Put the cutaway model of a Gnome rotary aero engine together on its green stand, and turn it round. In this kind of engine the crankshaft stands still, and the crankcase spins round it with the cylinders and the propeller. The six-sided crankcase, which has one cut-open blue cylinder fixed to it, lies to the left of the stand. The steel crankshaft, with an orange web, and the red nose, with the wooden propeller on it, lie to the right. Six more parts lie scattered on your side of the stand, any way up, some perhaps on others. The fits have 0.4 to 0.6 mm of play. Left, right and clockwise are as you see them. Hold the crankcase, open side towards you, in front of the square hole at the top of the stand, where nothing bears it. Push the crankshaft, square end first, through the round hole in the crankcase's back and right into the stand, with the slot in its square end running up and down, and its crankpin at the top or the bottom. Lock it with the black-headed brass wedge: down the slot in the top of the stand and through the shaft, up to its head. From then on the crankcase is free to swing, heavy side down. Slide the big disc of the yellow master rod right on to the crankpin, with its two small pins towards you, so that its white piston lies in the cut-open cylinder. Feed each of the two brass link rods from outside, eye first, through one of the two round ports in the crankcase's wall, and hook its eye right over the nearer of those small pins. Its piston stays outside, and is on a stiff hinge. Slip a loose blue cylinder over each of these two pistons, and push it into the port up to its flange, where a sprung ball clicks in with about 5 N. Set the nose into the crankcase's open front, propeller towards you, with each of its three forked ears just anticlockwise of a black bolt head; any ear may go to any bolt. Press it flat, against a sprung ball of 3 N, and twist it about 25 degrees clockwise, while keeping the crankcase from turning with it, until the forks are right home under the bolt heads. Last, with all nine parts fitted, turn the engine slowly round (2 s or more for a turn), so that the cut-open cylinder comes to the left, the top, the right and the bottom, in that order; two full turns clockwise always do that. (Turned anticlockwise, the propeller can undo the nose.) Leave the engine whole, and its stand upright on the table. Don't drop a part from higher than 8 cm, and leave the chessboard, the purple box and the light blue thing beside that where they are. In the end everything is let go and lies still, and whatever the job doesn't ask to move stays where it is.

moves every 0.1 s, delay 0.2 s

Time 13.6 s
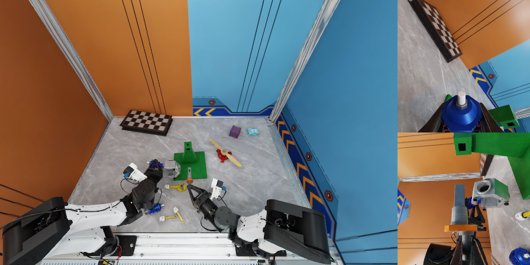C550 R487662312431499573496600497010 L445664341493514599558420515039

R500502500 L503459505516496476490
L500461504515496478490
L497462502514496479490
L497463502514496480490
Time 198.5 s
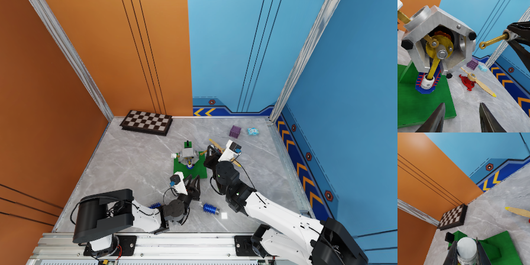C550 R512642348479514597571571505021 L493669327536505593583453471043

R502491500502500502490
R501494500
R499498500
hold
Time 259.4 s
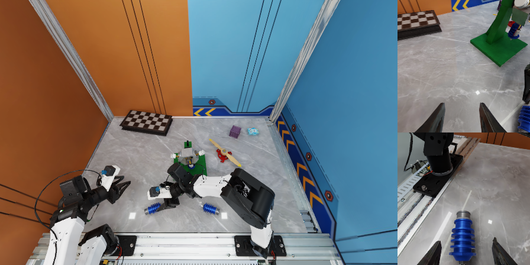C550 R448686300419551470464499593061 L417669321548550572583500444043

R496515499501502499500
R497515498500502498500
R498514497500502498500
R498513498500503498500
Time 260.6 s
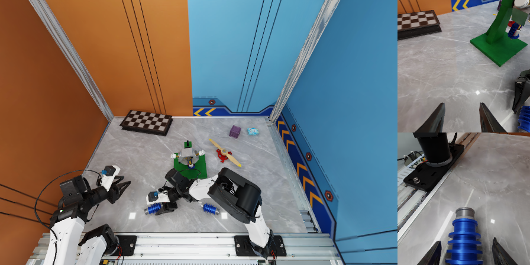C550 R445695298420551469464501593061 L417669321548550572583500444043

R501505499
R501504499
R501503500
hold
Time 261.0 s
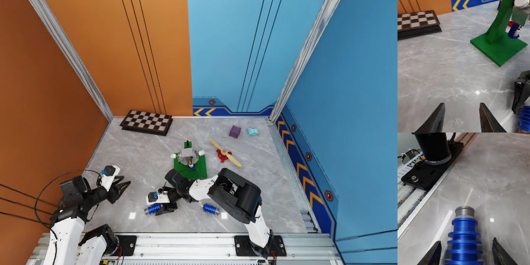C550 R445696298421553470465500594061 L417669321548550572583500444043

hold
hold
hold
R500500500500500500460
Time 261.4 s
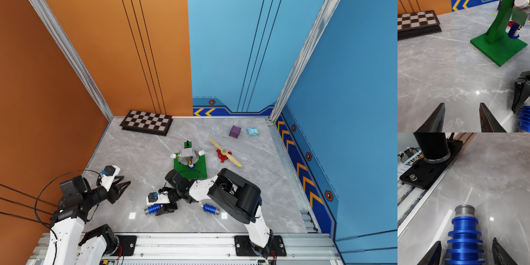C550 R445696298421553471465500594061 L417669321548550572583500444043

R500500500500500500460
R500500500500500500460
R500500500500500500461
R500500500500500500461
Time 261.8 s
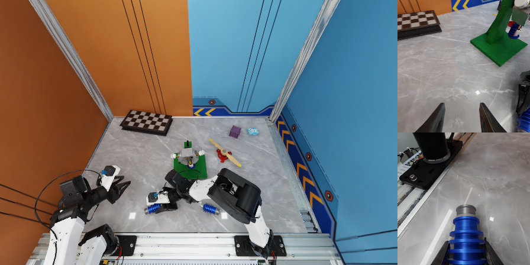C550 R445696298421553471466500594040 L417669321548550572583500444043

R500500500500500500461
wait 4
R504495498500500497490 L499499500500500500518
R509491497500500494490 L499499501500499500518
R518480502503501494490 L505499501501502500510
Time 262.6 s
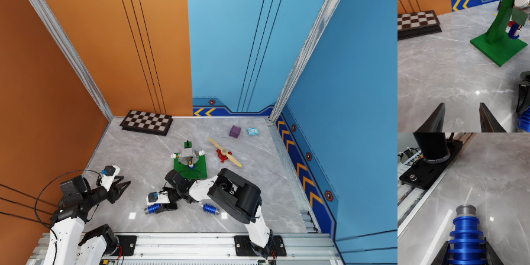C550 R445696298421553471466500594040 L417669321548550572583500444047

R525469507506502494490 L512501500501505500500
R527461511509502497490 L516501500501506500500
R532459514511502498490 L525504497500509500500
R537465515512503497490 L532508494499512500500
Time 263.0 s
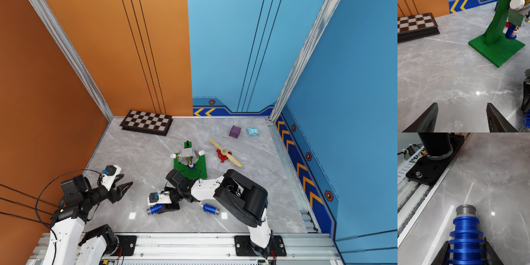C550 R450693298424558472467501594040 L419668321551549571581501441060

R539472512511502496490 L534511492499513500500
R540473510511502495490 L534515490498513499500
R540472510511501495490 L534515490497514499500
R539472510511501495490 L533514491498513500500
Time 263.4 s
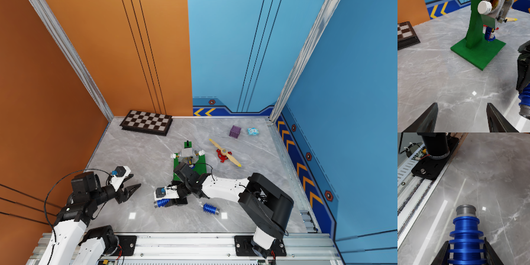C550 R459683302424562481471493595040 L430668319562548562570503428060

R540471510511500495490 L534514492498513500500
R541472509511500494490 L535515492498513500500
R540473508510500494490 L533514493498512500500
R539469509511499495490 L533513494499513500500
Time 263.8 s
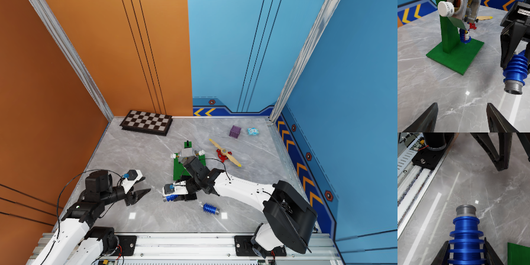C550 R470675306427567490473485595040 L443669316573548549554503416060

R537465510512498496490 L534512493500513500500
R534463511512498497490 L533511493500513500500
R535463512512497497490 L535510492500513500500
R537466513512497496490 L535509493501514500500
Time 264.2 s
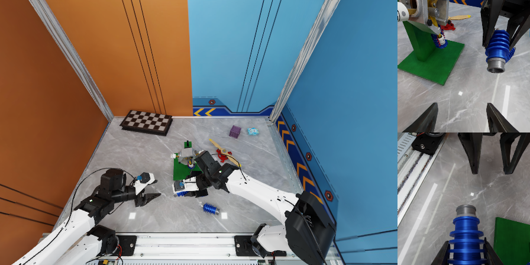C550 R482669310431572497474479594040 L455672312581549533538501407060

R536469513511497496490 L534505495502513499500
R537472513511497495490 L536502497503514499500
R538475514510496495490 L538500497503515498500
R537477514509497495490 L536500496503515498500
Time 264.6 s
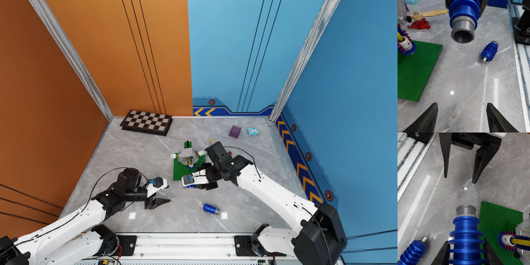C550 R492662316433575504474471592040 L466677308584551517521497402060

R538478515509496495490 L536502493503516498500
R538479514508496494490 L537502490503517498500
R536481514507496495490 L537502489502518498500
R536484514505496494490 L536503488501519498500
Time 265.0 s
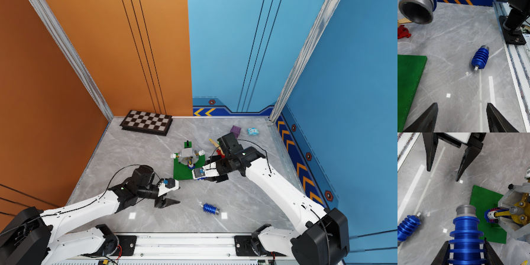C550 R503657323437577511473465590040 L478679307585552504506498400060

R537486514504497493490 L536504487501519498500
R537486514504497493490 L534506485500520498500
R536484516504497493490 L536507485500520498500
R535483518503497492490 L536507486499519498500
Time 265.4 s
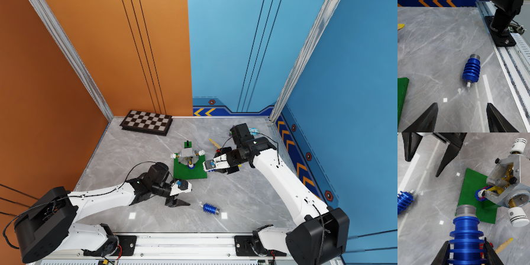C550 R514654331442580516472462588040 L490680305585552490488499401060

R532484518502497492490 L534508487499517499500
R526484516502497493490 L520508487498512500500
R520486511502497495490 L506508489497508501500
R515486508502498496490 L497507490497505502500
